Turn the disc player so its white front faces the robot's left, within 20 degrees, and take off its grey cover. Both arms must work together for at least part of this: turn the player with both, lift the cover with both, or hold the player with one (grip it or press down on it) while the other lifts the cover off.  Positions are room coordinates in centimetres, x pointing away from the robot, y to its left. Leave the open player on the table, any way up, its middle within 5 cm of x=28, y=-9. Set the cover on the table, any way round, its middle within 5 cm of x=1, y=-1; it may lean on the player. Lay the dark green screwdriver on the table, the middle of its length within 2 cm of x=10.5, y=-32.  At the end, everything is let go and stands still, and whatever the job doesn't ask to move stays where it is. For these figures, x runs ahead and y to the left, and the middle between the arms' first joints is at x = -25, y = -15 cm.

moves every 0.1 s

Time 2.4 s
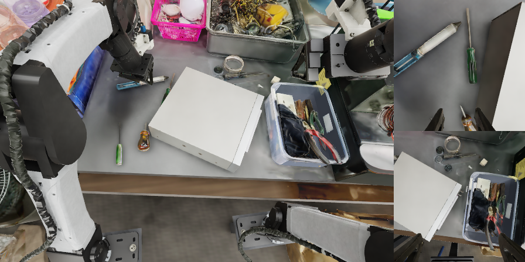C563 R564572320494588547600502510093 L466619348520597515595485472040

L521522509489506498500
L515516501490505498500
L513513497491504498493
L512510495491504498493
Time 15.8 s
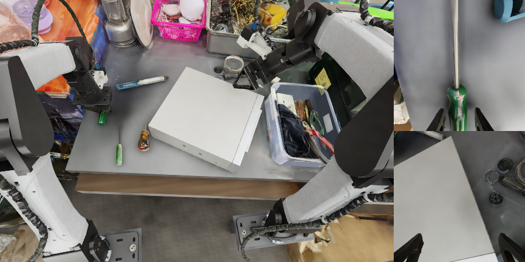C563 R540609347450584522567522571093 L429645336500600505600500503038

L504459497
L503457498
R499501500 L509450494504498499500
R499501501500498500500 L516448489506495496500
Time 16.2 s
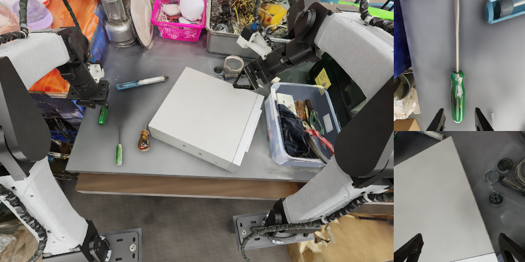C563 R540609347450584522567522571093 L430636335500600505600500505038

R499502501500497500500 L520450487506494495500
R498502501500496501500 L528458482506494494500
R498502500500495501500 L535469476505493492500
R497501499500495502500 L541477471504493491500
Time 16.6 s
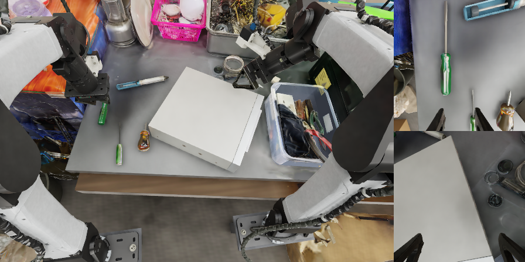C563 R540610348450584521566521572093 L435626332502599511599497510038

R497500499500496502500 L531483480503494493500
R497500498500496502500 L530482484505494493505
R496500499500495502500 L532483483506493493505
R496500499500495503500 L538482477506493492500
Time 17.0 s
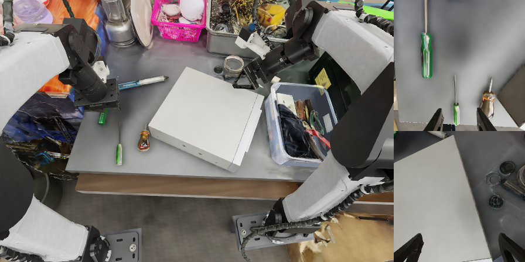C563 R539610349448583519563522575093 L446623323506599512598492516042

R496500499500496502500 L531481484506494493500
R497500498500496503500 L531480487507493493500
R497500498500495503500 L532483485507492493500
R496500499500495503500 L538484479506492492500
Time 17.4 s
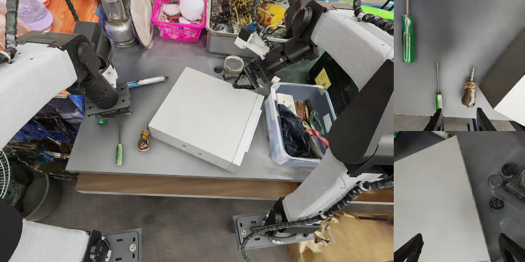C563 R539611349447583518560522577093 L455619319510598517597487521042

R496500498499496502500 L531484485506494493500
R496500498499496502500 L529482486507493493500
R496500497499495502500 L531483484507492493500
R495501497500495503500 L537483479507492493500
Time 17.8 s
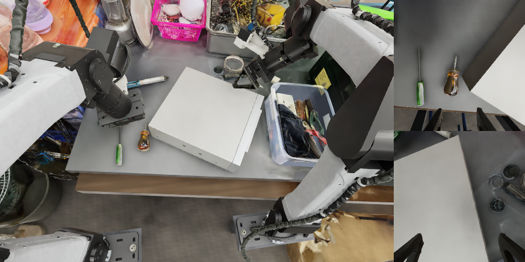C563 R539611349446583516557523579093 L467615312514596522595480525042

R496501497499495503500 L529484485506493494500
R496501497499495503500 L526484486506492493506
R496501498499495503500 L527486485506490493506
R496501497499495503500 L531486481507490494500
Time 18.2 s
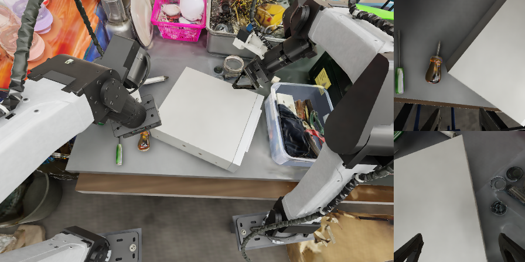C563 R538612350444582513554523581093 L477612306518595527592474529048

R495501497499494503500 L532485483508489492500
R495501497499494503500 L527486488509487491500
R495501497499493504500 L518492495510485490500
R495502497499493504500 L513495500510485489500
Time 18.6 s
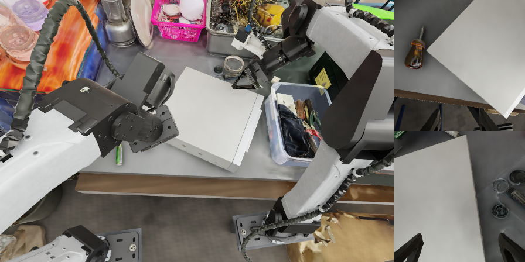C563 R538613350443581511549524583093 L486611300522591534587466535048

R495502497499492504500 L510496505511485489505
R495502496498492504500 L510495508512486488505
R495501496498492504500 L512494508513486488500
R495501495498492504500 L511494508513487488500
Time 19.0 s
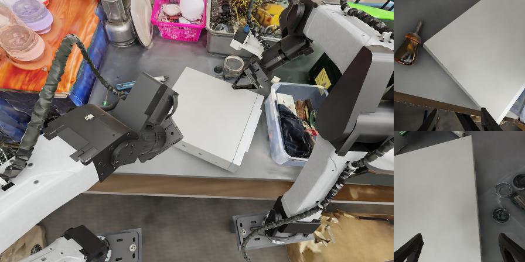C563 R537613351441580506543525587093 L489613299525587543579456543052

R495501495498492504500 L512492508513487488500
R494502494498493504500 L511492509513487487500
R494502494498493504500 L511492509513486487505
R494502494497493504500 L511492509513486487505
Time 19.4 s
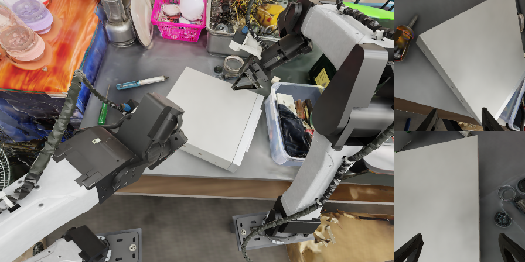C563 R536614351439579503537526589093 L492615299526581553569446548055

R494501495498492504500 L512491509513486487505
R494502495497492504500 L511490509514486487500
R494502493497492504500 L510490509514486487500
R494502493497492504500 L510490509514486487500
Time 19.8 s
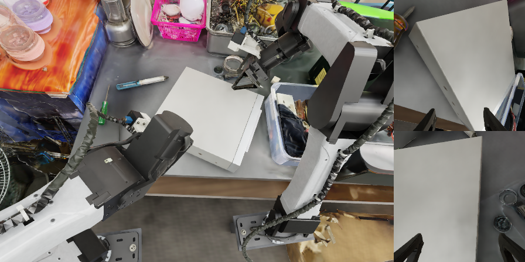C563 R536615352438579499532526591093 L495617299527575561560438550059

R494502493497492504500 L510489509513486487500
R493501493497493504500 L509488509513487487500
R493501493497494504500 L506488509511489489500
R493501492496494504500 L506490508511489489505
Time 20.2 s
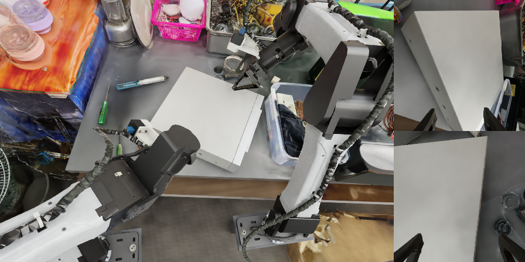C563 R536616352437578495525526593093 L498617300526566571548428550060

R493500492496494504500 L507491507511489489505
R493500492496495504500 L506493505509491491500
R494500491496496503500 L503492506507493494500
R494499491496497503500 L501491506506495495500
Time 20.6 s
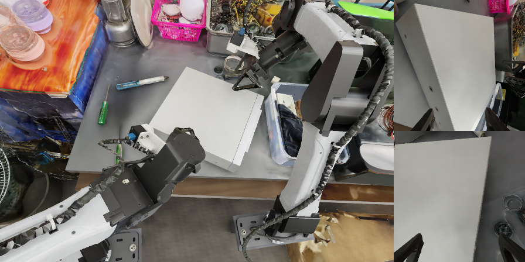C563 R535616352436577492522527594093 L500617301524560576540422549063

R494499492497498503500 L501491505505497497500
R494499493497498503500 L501494503504498498500
R495500494497499502500 L501495502503499499500
R497501495497500501500 L500496501
